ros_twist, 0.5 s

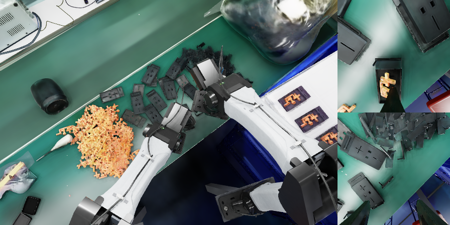R 318 -193 89, 14 -10 -99, -54 -84 1, 68. L 262 -36 38, 12 -9 -99, -54 -84 1, 1. Camera 152 -2 779, 27 -8 -96, -31 -95 0

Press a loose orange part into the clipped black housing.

right_twist: {linear: {x: 0.000, y: 0.000, z: 0.000}, angular: {x: 0.00, y: 0.00, z: 0.00}}
right_gripper: {position: 0.068}
left_twist: {linear: {x: 0.000, y: 0.000, z: 0.008}, angular: {x: -0.01, y: 0.00, z: 0.00}}
left_gripper: {position: 0.002}
